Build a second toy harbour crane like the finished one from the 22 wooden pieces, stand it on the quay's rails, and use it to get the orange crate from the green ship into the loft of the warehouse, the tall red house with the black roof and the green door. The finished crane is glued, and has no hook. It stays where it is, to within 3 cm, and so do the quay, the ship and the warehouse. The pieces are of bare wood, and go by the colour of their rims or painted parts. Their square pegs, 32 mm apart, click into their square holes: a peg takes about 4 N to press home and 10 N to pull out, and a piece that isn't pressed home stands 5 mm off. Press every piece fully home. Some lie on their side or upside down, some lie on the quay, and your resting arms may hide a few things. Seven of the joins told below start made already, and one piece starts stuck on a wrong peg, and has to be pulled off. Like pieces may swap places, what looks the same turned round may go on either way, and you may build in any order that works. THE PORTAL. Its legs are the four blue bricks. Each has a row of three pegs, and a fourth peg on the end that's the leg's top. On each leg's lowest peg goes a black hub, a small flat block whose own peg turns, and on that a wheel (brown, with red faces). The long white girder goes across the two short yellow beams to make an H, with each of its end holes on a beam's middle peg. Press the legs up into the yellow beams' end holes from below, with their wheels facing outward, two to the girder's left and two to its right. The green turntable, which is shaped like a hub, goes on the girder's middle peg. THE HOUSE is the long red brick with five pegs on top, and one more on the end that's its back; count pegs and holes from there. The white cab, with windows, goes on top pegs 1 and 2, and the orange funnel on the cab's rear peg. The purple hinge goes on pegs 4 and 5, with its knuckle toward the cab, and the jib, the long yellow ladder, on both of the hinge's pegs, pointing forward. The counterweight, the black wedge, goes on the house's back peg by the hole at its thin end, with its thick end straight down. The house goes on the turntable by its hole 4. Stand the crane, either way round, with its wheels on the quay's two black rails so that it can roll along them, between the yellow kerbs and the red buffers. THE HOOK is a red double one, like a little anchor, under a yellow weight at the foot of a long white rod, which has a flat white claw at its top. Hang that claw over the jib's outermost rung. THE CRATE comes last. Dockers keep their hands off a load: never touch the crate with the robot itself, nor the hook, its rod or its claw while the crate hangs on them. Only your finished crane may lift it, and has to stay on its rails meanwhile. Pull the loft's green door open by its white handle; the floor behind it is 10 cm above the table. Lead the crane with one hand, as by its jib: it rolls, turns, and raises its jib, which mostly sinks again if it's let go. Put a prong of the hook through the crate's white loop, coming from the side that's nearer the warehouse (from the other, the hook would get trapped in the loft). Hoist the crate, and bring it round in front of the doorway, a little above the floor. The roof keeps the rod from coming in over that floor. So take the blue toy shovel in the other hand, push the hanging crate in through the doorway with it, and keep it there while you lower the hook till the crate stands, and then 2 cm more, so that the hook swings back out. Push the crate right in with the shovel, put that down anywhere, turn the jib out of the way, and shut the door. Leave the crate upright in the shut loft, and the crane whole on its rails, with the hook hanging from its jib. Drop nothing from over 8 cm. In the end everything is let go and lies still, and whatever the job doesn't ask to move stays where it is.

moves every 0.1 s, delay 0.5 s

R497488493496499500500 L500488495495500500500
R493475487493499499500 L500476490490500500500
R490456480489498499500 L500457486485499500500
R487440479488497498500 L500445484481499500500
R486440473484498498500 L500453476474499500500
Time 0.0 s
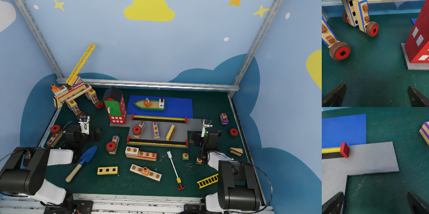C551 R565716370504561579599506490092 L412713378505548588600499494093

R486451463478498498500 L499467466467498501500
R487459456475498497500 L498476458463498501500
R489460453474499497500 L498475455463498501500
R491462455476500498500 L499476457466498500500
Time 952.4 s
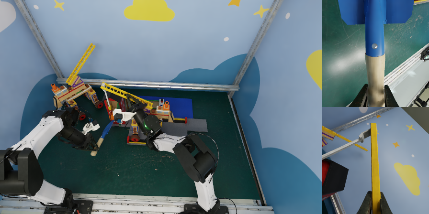C551 R468651385444463574551414495010 L432698337557581488578442479024

L501500511
L501501510
L500501510
L500500510
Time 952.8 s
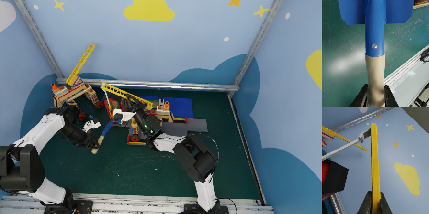C551 R468651385444463574551414495010 L432698340557581488578442479024

L500500508
L500500505
hold
hold
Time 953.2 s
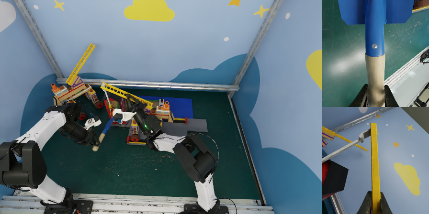C551 R468651385444463574551414495010 L432698344557581488578442479024

hold
L500500503
L500500505
L501501507
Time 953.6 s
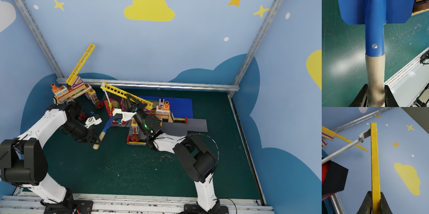C551 R468651385444463574551414495010 L432698346557581489578442479024

L501501508
L500501508
L500500508
L500500505
L500500502
hold
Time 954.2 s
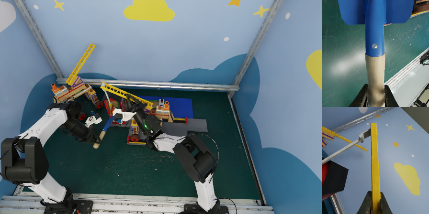C551 R468651385444463574551414495010 L432698347557581489578442479024

hold
hold
R500501500500500498500
R501502500 L500501501
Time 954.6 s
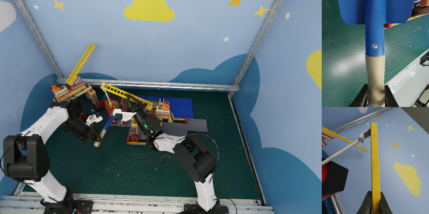C551 R468651385444463574551414496010 L433698349557581489578442479024

R501503500500500497500 L500503501
R502504500500500496500 L500504500
R503505500500501495500 L500506500
R504506501500501494500 L500507499
R505507502499502493500 L500509498
R506508503499502492500 L500508497
R507509504498503491500 L500507496
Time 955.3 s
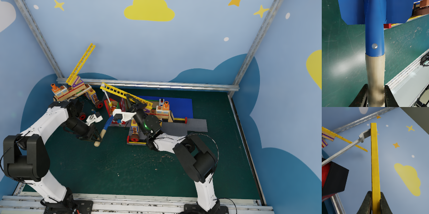C551 R467651384443463574551414496010 L433698350557581489578442478024

R508510504498503491500 L500506495
R508510505497503490500 L500506495
R508510506497503490500 L500506495
R509511506497504490500 L500505495
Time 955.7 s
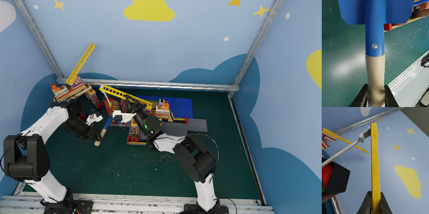C551 R467652384441463572549413495010 L433699351557581490578442477024

R509511506497504490500 L500505495
R510510507497505491500 L500504496
R511510508497505491500 L500504496
R512510509497506492500 L500504497
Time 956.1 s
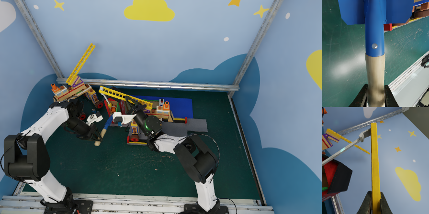C551 R466653383439465571546411495010 L433699351557581490578442477024

R512509509496506492500 L500503496
R512509510497506493500 L500503497
R512509510497506493500 L500503496
R513508510497506493500 L500503496
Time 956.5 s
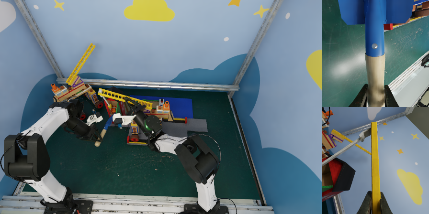C551 R466653382436467570542409496010 L433700350557581490578442478024

R513508510497506494500 L500503496
R513508510497507494500 L500503496
R513508510497507494500 L500503497
R513508510497507494500 L500502497
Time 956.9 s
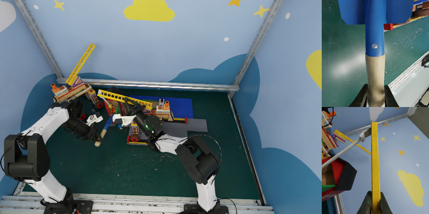C551 R465654381435468569540409496010 L433700350557581490578442478024

R513508510497507494500 L500501498
R513508510497507494500 L500501498
R513507510497507494500
R512507511497506495500
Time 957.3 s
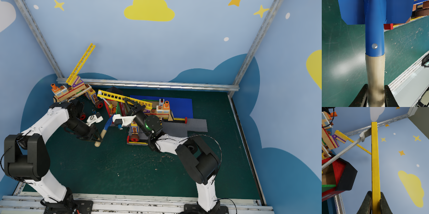C551 R465654381434469569540408496010 L433700350557581490578442478024

R509505509497505497500
R506505507498504497500
R506504507498504498500
R506504507498504498500
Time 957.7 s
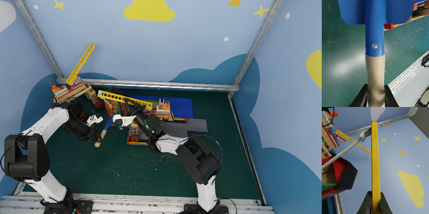C551 R466654381435470569539408496010 L433700350557581489578442478024

R506504507498504498500
R506504507498504498500
R506504507498504498500
R506504507498504498500
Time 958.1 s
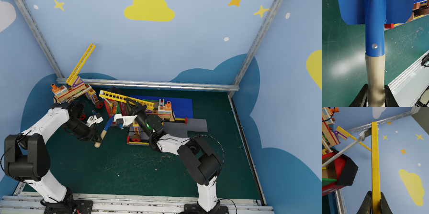C551 R467655382435472571537407497010 L433700350557581489578442478024

R506504506498504498500
R505503505499503499500
R503503504
R502502503
R502502503
R502502503
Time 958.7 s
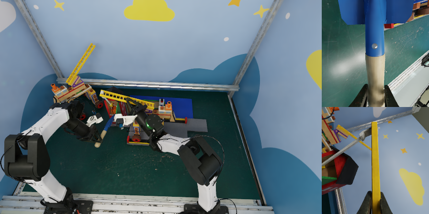C551 R467655382436473572536407497010 L433700350557581489578442478024

R502502502
R502502502
R502502502
R502502502
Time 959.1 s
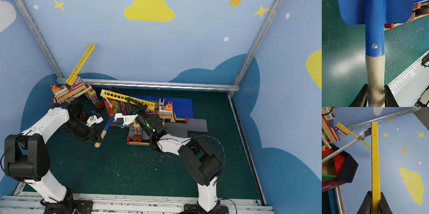C551 R468655383437473573536407497010 L433700350557581489578442478024

R502502502
R502502502
R501502502
R501502501
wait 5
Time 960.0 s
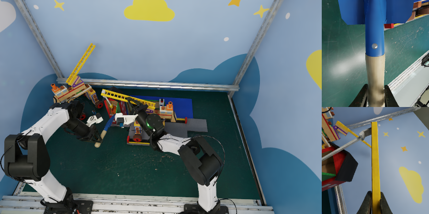C551 R468655383437474573535407497010 L433700350557581489578442478024

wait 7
R501502500500500499500
hold
R501502500
R501502499500500498500
R501502498
R501501498500500498500
R500502499
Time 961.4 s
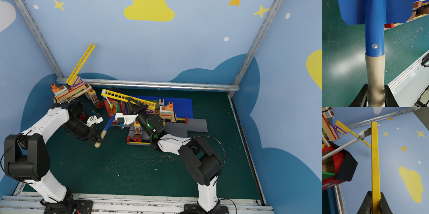C551 R469655383437473573535407496010 L433700350557581489578442479024

R499501498499499498500
R499501498
R499501498
R498501498
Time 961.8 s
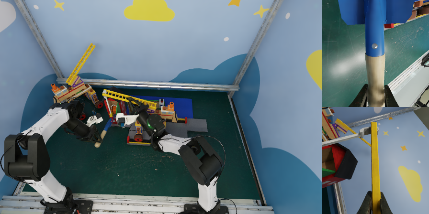C551 R470656384438474574534406496010 L433700350557581489578442479024

R497501498
R497501498
R497501498
R497501498
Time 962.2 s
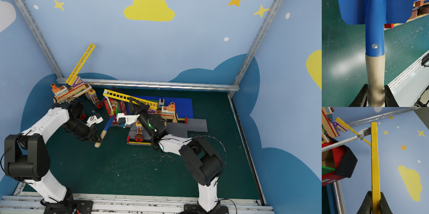C551 R471656384438474574534406495010 L433700350557581489578442479024

R497501498
R498500498
R498500498
R498500499
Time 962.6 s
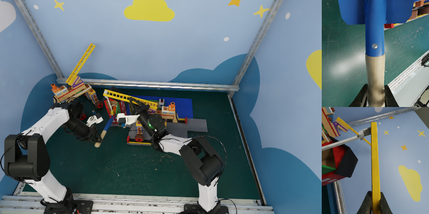C551 R471656384438474574534406496010 L433700350557581489578442479024

R498499499
R498499499
R499499499
R498499499
